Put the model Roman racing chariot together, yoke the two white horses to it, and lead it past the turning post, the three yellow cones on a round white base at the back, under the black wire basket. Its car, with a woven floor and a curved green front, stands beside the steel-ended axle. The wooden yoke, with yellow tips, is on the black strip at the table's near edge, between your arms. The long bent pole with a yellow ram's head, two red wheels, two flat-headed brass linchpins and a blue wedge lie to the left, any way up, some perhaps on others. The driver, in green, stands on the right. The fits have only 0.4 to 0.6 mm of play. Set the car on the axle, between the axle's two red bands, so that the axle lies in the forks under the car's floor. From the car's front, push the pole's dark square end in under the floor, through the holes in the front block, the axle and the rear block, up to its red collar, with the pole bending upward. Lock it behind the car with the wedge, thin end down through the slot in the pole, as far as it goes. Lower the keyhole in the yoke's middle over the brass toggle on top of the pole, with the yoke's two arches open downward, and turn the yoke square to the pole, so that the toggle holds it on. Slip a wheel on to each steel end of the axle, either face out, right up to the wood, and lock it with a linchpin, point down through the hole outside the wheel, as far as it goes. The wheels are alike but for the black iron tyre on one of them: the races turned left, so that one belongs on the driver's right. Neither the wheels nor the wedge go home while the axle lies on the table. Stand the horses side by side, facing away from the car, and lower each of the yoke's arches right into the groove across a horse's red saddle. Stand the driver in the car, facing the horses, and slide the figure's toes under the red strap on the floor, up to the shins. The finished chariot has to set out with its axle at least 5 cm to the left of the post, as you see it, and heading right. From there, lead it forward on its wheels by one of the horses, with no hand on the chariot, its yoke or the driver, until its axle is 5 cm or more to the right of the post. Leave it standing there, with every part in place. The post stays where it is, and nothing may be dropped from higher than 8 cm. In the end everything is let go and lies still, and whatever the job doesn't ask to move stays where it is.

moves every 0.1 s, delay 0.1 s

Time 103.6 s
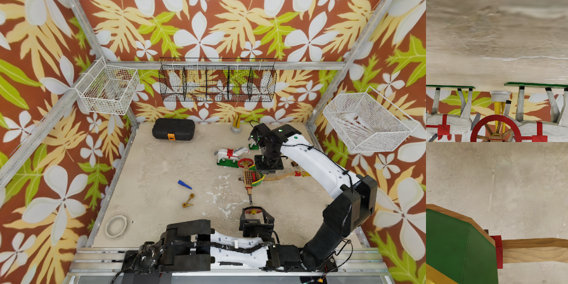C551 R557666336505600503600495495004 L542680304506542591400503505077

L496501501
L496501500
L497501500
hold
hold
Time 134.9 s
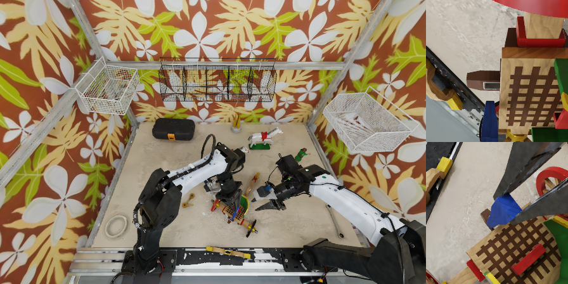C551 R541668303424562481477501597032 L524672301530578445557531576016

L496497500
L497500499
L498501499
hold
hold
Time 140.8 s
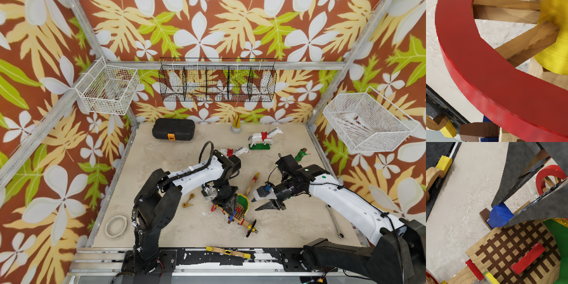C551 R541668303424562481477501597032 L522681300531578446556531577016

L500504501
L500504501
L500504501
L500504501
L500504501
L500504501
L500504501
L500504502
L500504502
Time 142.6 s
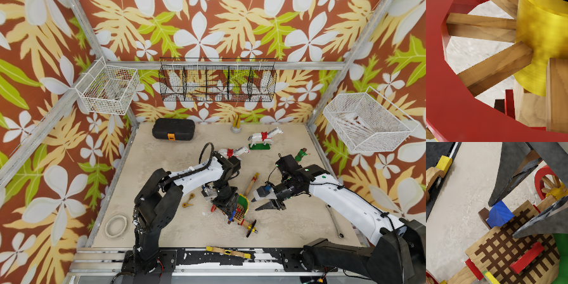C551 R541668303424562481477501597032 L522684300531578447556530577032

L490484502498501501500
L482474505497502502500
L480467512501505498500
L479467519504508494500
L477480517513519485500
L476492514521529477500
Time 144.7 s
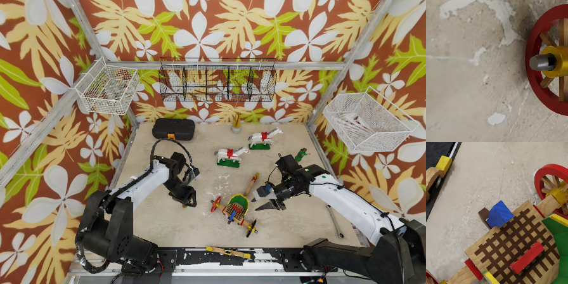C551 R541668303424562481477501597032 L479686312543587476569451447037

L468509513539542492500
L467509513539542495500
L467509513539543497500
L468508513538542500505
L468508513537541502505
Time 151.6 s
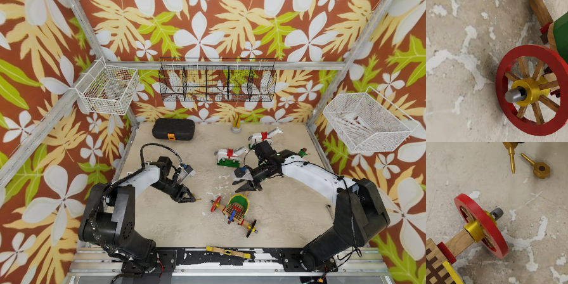C551 R525672323424562481477501597032 L482686317572567480550431448019

R498501501 L513491500460473519490
L513491501461472520490
L512491500462471522490
L512491500463471523490
L512491500465470524490
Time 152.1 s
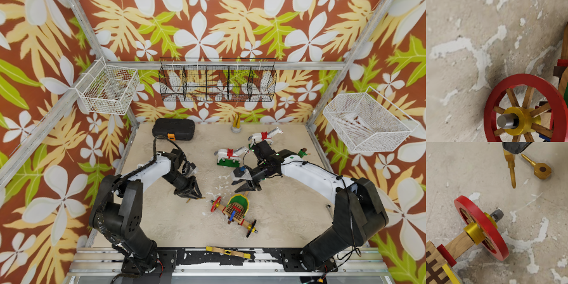C551 R524672323424562481477502597032 L488683318563571469575434498019

L511491500465470525490
L510491500467469526490
L510491500468468527490
L510491499469468528490
L510491498470467529490
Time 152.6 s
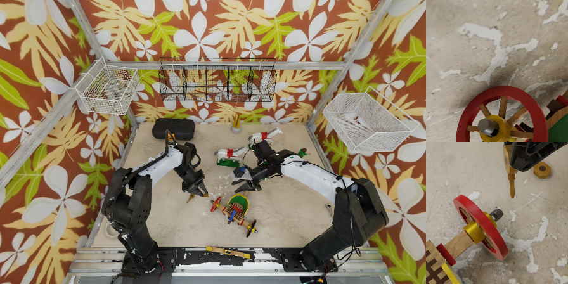C551 R524672323424562481477502597032 L495680320553576461582465545019

L510492499471466530490
L509492498472466531490
L509491498473465531490
L508491498474465532490
L508494499479469528490
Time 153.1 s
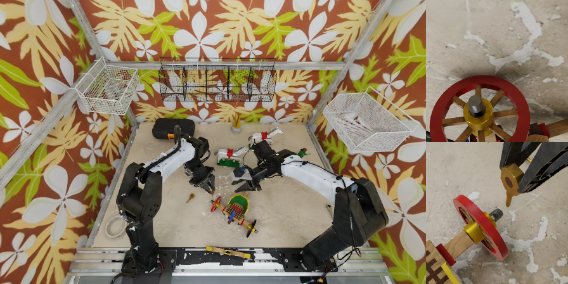C551 R524672323424562481477502597032 L502677322543579457563508577019

L508497501483473524490
L503507500491484515490
L499516499497493507490
L493518495499498503490
L491518492498500502490
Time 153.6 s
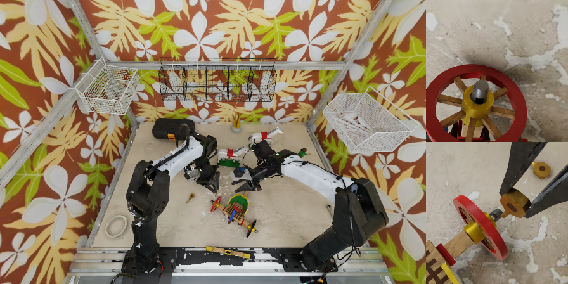C551 R524672323424562481477502597032 L506678322537581455541529587019

L493509495
L496502498
L497499499
L497499498
L497499498
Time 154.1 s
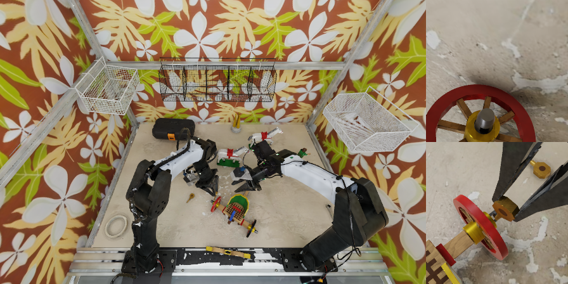C551 R524672323424562481477502597032 L505682321536581454540531586019

L497498498
L498497499
L498497499
L499497500
L499497499
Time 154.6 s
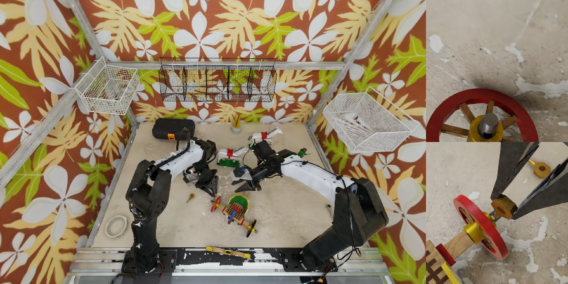C551 R524672323424562481477502597032 L504682320535581454540531586019

hold
hold
hold
hold
hold
L499502500
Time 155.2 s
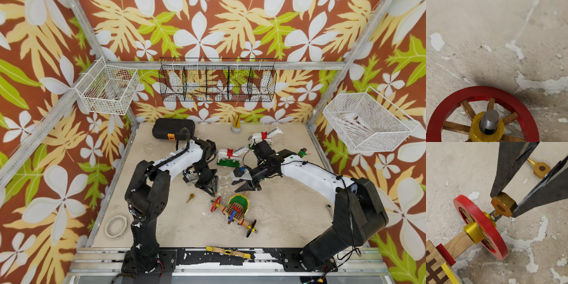C551 R524672323424562481477502597032 L504681320536582454541530586019

L499504500500501501490
L499504500
L499503501
L500503501
L500503501
L500503500
L500503500
L500502500
L501502501
L501502501
L501502501
L501502501
L501502501
L501502501
L502502501
L503502501
L503502501
L502501502
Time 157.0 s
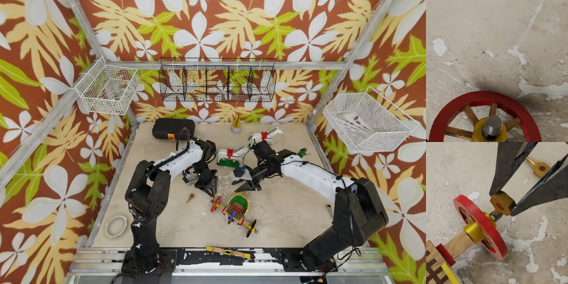C551 R524672323424562481477502597032 L504682320534582454541531586019

L502504503
L502506503502499499490
L501508502
L500509500
L499507498
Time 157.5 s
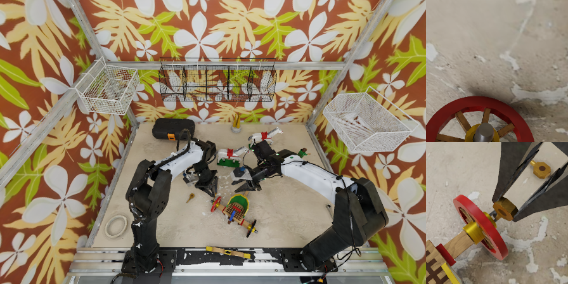C551 R524672323424562481477502597032 L504684321535582455541530586019

L498506496499500500490
L498503497
L498501497
L499500497
L499500497
L499500497
L499500497
L499500497
L499500497
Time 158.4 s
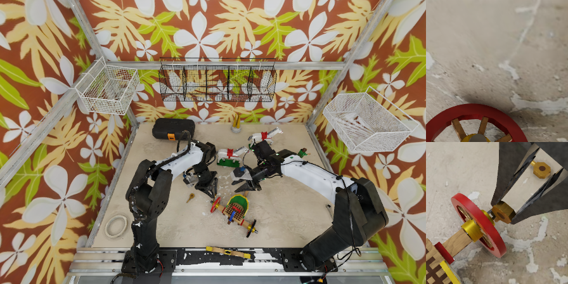C551 R524672323424562481477502597032 L504686320535582455541530586019

L500500498
hold
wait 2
L500493499499500501490
L499488498498500501490
L500484501
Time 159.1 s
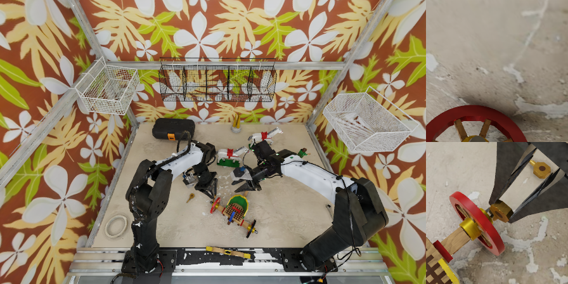C551 R524672323424562481477502597032 L503686319534582454541531586019

L502482504500499500490
L502486503501498499490
L500491500501497499490
L500492499501497499490
L500492499501497499490
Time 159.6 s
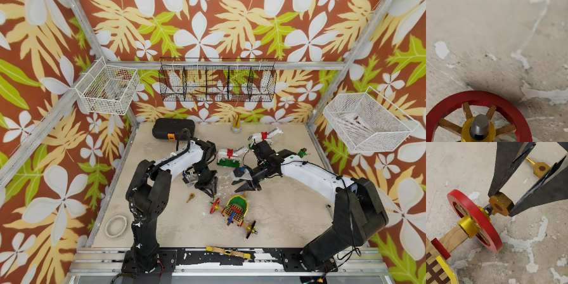C551 R524672323424562481477502597032 L503683319534581453541532585019

L501491502502497498490
L501492502502497498490
L502492502502497498490
L502492503502497498490
L502493504502498498490
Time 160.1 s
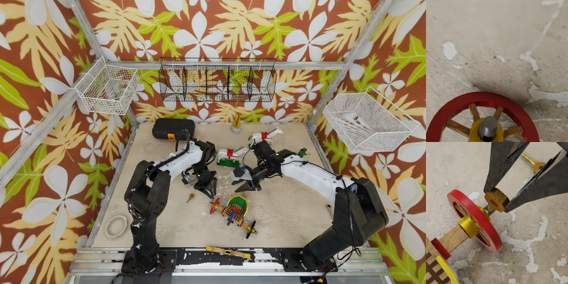C551 R524672323424562481477502597032 L503682319534581453540532586019

L502496503
L501499503
L501499502
hold
hold
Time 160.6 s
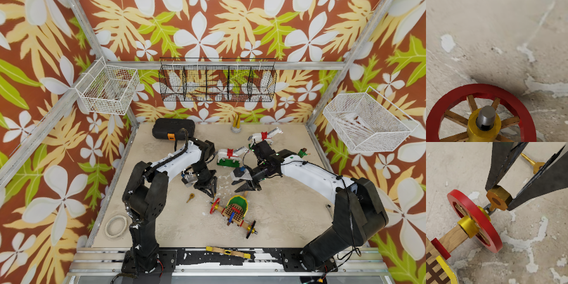C551 R524672323424562481477502597032 L503681319536581454539531587019

hold
L500501499501500500490
L500503498502499500490
L499504496
L498505494500500501490
L498505495
L499504496
L499504496
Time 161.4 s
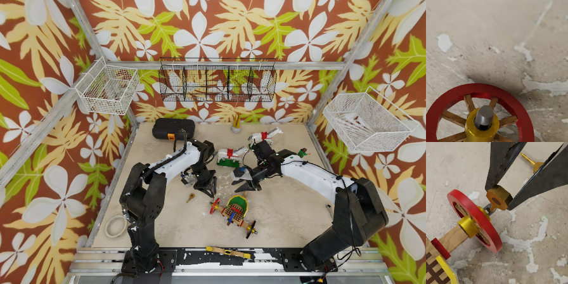C551 R524672323424562481477502597032 L503681319537582457538529588019

L499504496
L499504496
L498504496
L498504497
L499502499
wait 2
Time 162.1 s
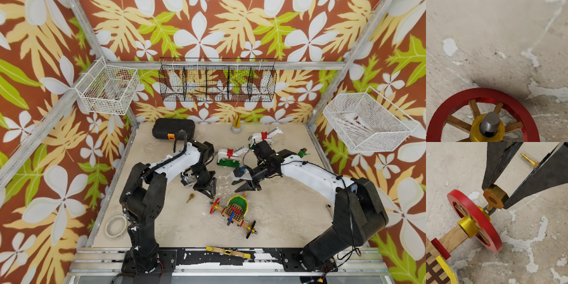C551 R524672323424562481477502597032 L503682318537582456538530587019

hold
L499504501
L499507502
L499507502
L498508500
L498510499
L497511498
L497510497
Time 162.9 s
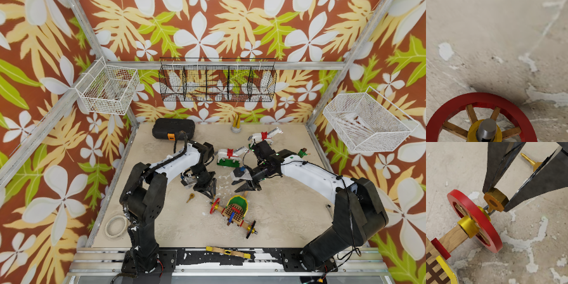C551 R524672323424562481477502597032 L503683318537582456538530587019

L497507498
L498507499
L497507499
L498507499
L498507499
L498507499
L497507499
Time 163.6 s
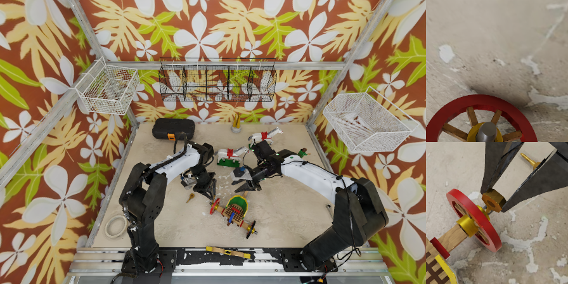C551 R524672323424562481477502597032 L503684318538581456538530587019

L497506499
L497506500
L497506501
L497506501
L498506501
L498506500
L498500500499500502490
L498495499
L499491500
L500487501
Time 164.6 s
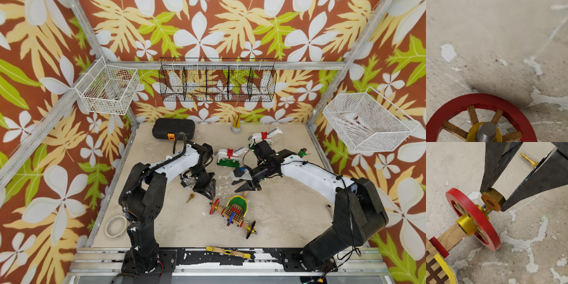C551 R524672323424562481477502597032 L502684318538581455538530587019

L500487502
L502487501500501501490
L503489499
L504490499
L505490499
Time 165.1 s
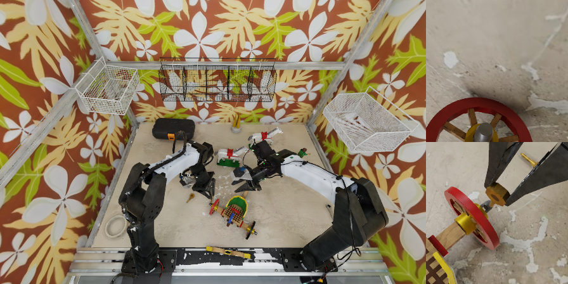C551 R524672323424562481477502597032 L501683318535583457538530588019

L505490500
L504491499
L503495498
L502497497
L502498498
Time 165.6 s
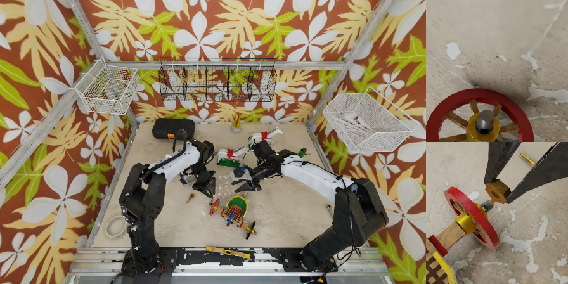C551 R524672323424562481477502597032 L502681318535583456538530587019

L502499499
L502499500
hold
hold
hold
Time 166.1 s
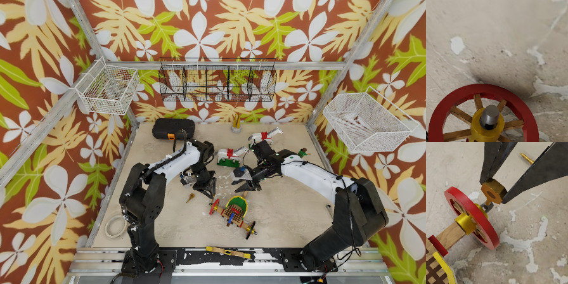C551 R524672323424562481477502597032 L502680318536582455538531587019

hold
L500502501502499500490
L500505500
L499505499
L498506497
L498503498
L498502499
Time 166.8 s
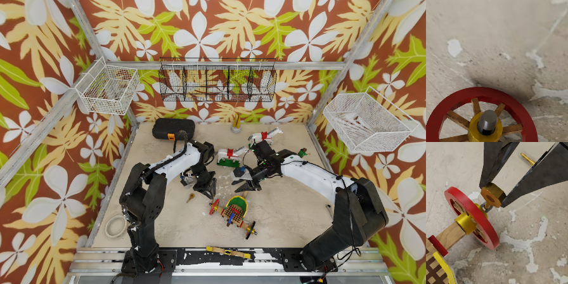C551 R524672323424562481477502597032 L502682318536582455538531587019

hold
L498500499
L498500499
L498500499
L498499499
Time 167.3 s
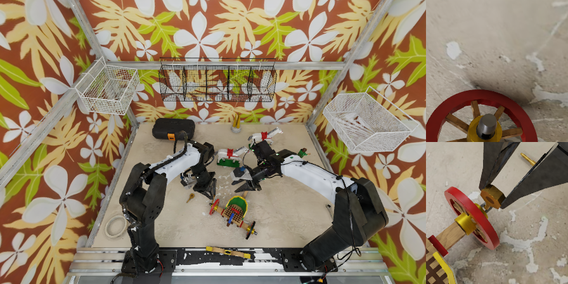C551 R524672323424562481477502597032 L502683317536582455538531587019

L499497500
L499497501
L499498501
hold
hold
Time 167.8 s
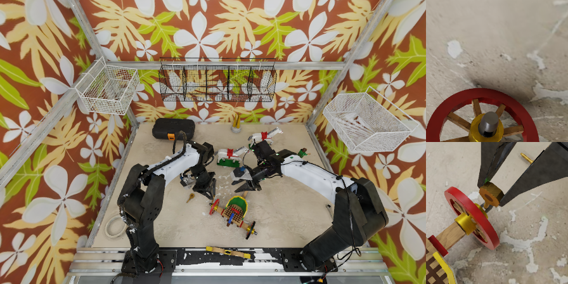C551 R524672323424562481477502597032 L502682317537582457538530588019

hold
L498501501
L497500501
L497500501
L498500500
L499503500
L499506500
L499508500
L499509500
L498508499
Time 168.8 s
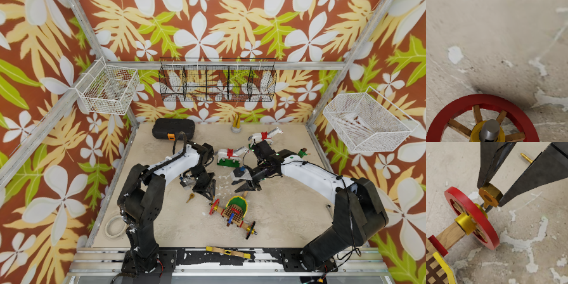C551 R524672323424562481477502597032 L502683317536583456537530588019

L498507498
L498505499
L499502501
hold
hold
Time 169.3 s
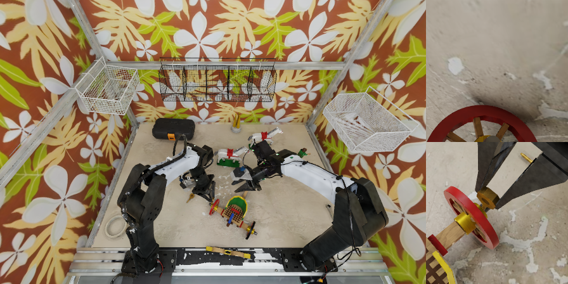C551 R524672323424562481477502597032 L501685316536582456537530588019

hold
L500503502
L500506502502500499490
L500509502
L500508501
L499506501
L498506499500500500490
L498505498
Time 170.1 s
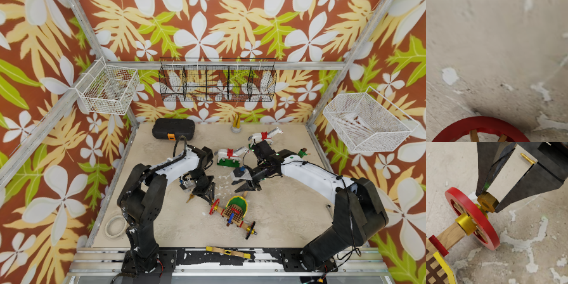C551 R524672323424562481477502597032 L501688316536583457538530588019

L499503499
L499502500
L499502500
L499502500
L499502500
L499502500
L499502500
hold
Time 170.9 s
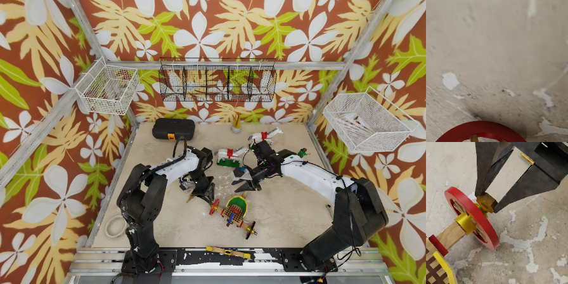C551 R524672323424562481477502597032 L501688315536583457537530588019

hold
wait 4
R506504496493507490500 L499502499500500500514
R512508492485513481500 L500501499500500500514
R517508490479520471500 L493491500498501501512
R520506489476524466500 L488478502497502501500
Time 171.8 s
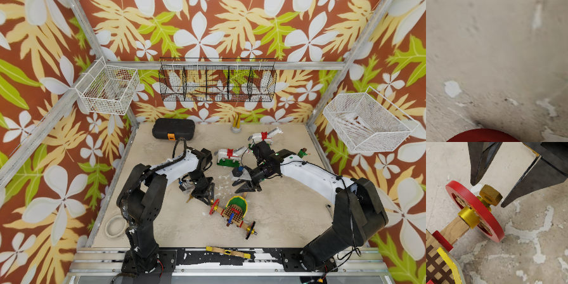C551 R525673322428567481483510598032 L500689315536583457537530588032

R522505489477526463500 L484469507499505500500
R524506488478527461500 L482467510502509500500
R526508488481528460500 L479478509509520498500
R528507488483528459500 L476489507515529497500
R528506489488528459500 L474500504518537497500
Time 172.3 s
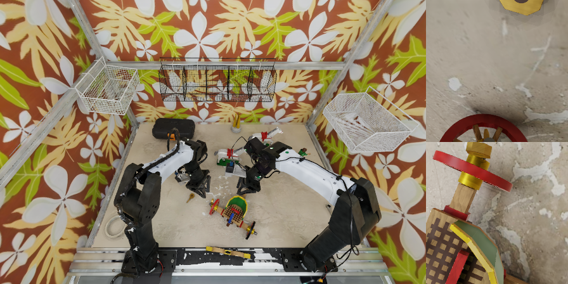C551 R529673320453586479519533593032 L494682321532585459546524585032

R527504491491528460500 L474503504520541497500
R521506493495523467500 L473504501520542497507
R515508495498518474500 L473505501519543498507
R508513498500511484500 L473505503517543498505
R501517500501505493500 L474504506517543499500
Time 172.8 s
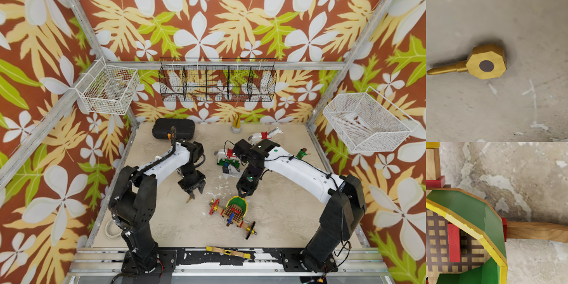C551 R533674317482596479552527581032 L484685321517592465582507557038

R499519501502502497500 L476504505514540499500
R498523500 L478504504513537500500
R499524498 L485501503509525500500
R499524498 L491499501505514500500
R502522496500501498500 L497497503504506499500
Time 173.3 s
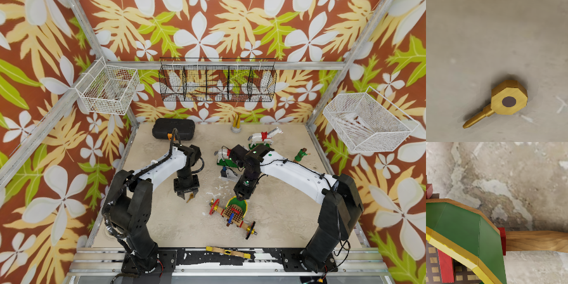C551 R531680316484597480554526580032 L476688320504596472598502519039

R504518496499500497500 L499496503503503499500
R504512497499500497500 L500495503503502499500
R503508498 L501495503
R503507498 L501495503
R504507498 L502495503
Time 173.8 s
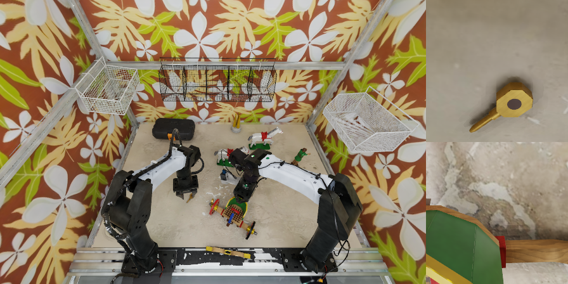C551 R531684315484597480554526580032 L475688320502596473599502516039

R504506498 L502496503
R504505498 L501497502
R503503499500501498468 L501498502
R502502500500501499468 L501499502
R501501500500500499488 L501499502
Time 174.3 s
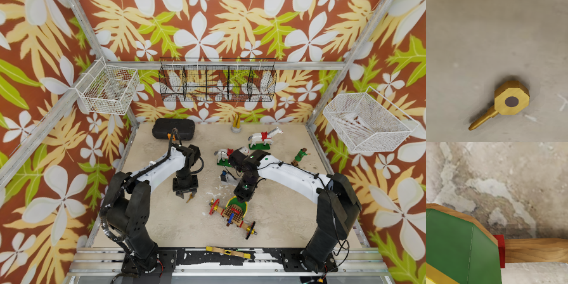C551 R532685314486597479555525580009 L475687321503597474599501515039

L501499502
hold
L501499501
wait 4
L503507509
L506515518502500499500
L508523522
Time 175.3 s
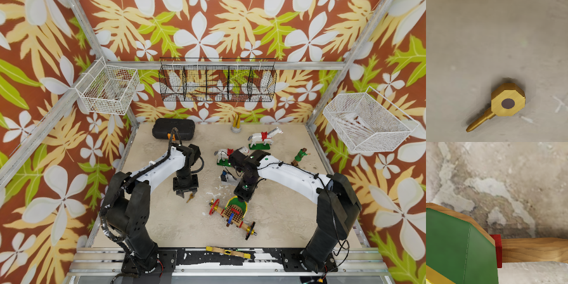C551 R532685314486597479555525580004 L476687322504597476599500515039

L506532521
L504530514
L502526508
L501522503
L500523498
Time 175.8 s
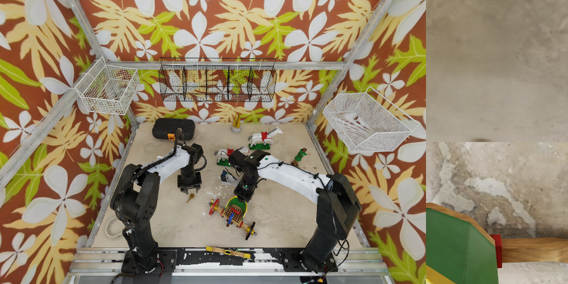C551 R532685314486597479555525580004 L479694329505597478599498515039

L499527493496500502500
L498529491495500502500
L497526490494500502500
L496523488494499502500
L497518489494499502500
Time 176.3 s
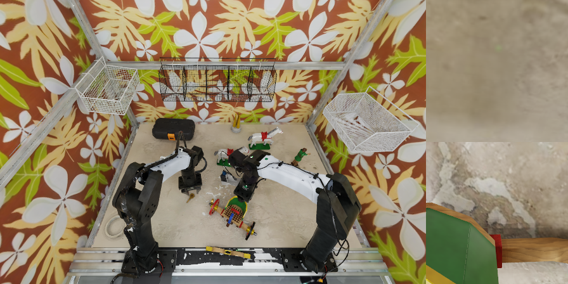C551 R532685314486597479555525580004 L479699329505598479599498515039

L497515489495500502500
L497513490495499502500
L497513490495499502500
L497512490495499502500
L497512490495499502500
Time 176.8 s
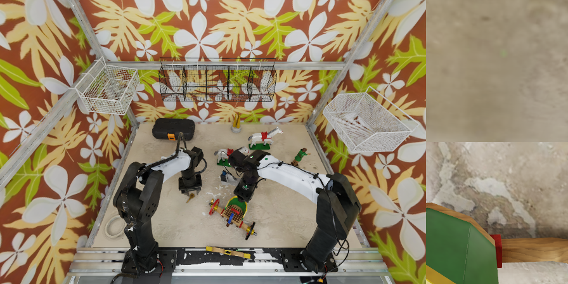C551 R532685314486597479555525580004 L478700329505598479599498515039

L497510491495500502461
L499506495497499501461
L500502498498499500479
L500502498498499500479
L500502498499500501479
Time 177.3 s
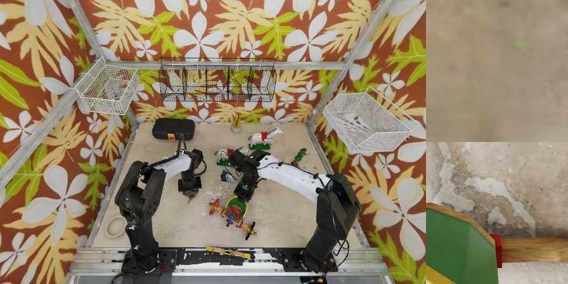C551 R532685314486597479555525580004 L478702327504597476599500515022

L500502498
L499502498
L499502498
L500502498
L500502498
L500502498
L500502498
L500502498
L499502498
L500502498
L500502498
L500502498
L500502498
L496491496498502501490
L493479494497505502490
L483473502500516501490
L475468515506527498490
L460476529510539497490
L448484536512546497490
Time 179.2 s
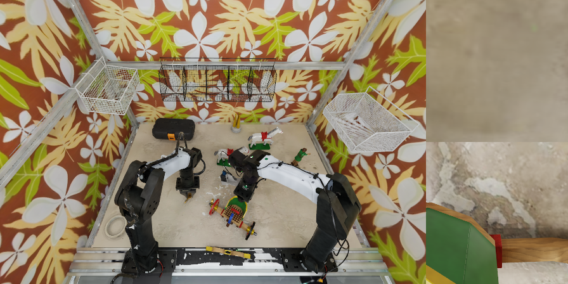C551 R532685314486597479555525580004 L473699327500596472600501502022

L442486538511550498490
L443487538510552499490
L445488538508553500490
L446490538506554502490
L446493536502553503490
